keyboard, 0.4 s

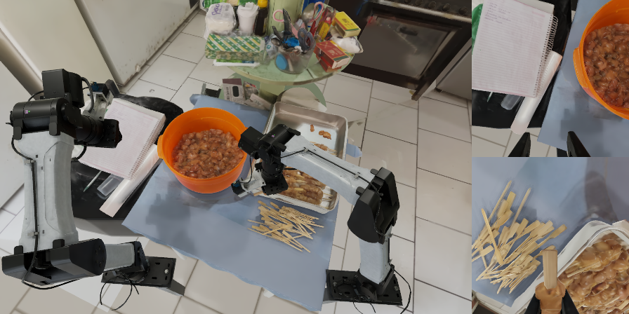R 108 729 340, 4 100 -4, -29 5 95, 17. L -321 546 404, 1 88 48, 100 2 -6, 34. Camera 853, 1 85 53, 100 -1 0

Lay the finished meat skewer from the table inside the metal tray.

R> d38 f15 w29 e16 x6 L> x1
